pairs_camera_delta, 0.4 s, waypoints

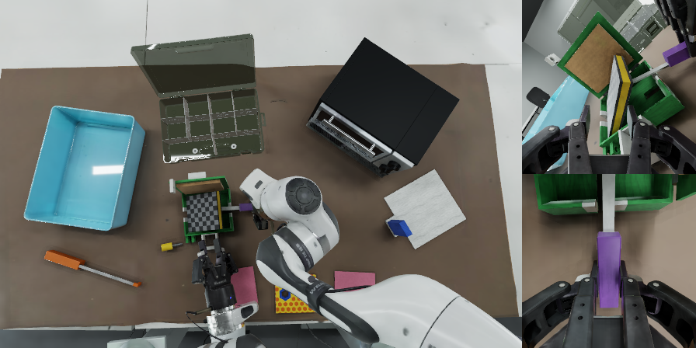R -21 97 846, -29 17 94, -7 -99 16, 23. L -139 189 774, -26 -91 31, 66 7 75, 45. Camera 877, 1 -14 -99

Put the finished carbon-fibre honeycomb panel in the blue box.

R: position x=+3 y=+7 z=-15 rotation rx=+0.1 ry=-2.7 rz=+0.2 grip=-22 | L: rotation rx=+0.0 ry=+0.0 rz=+0.1 grip=-1
